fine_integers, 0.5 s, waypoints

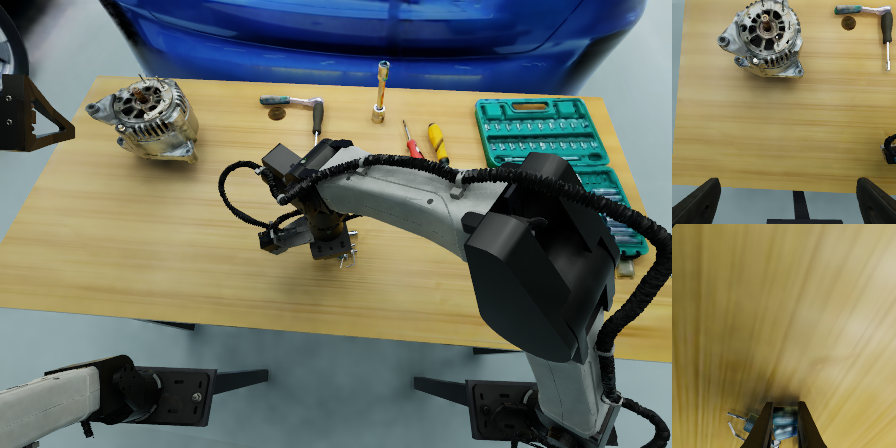R 264 28 16, 0 0 -100, 97 24 0, 18. L 279 357 316, 46 0 -89, -1 -100 -1, 94. Camera 57 -3 575, 41 3 -91, 4 -100 -2
26435,2820,1643,19303,24777,-71,1819,27892,35663,31557,-30457,166,-7481,9400

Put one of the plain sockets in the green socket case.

26901,-564,7981,20235,24028,-298,1420,27887,35659,31566,-30457,171,-7486,9400
